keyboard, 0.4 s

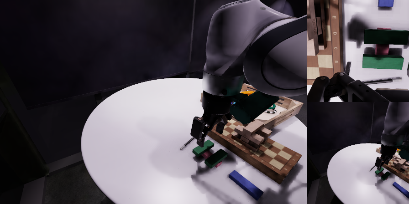R 159 327 335, 1 100 1, -83 1 -56, 87. Camera 387, -2 49 87, 100 4 0

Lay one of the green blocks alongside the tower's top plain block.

> a1 f9
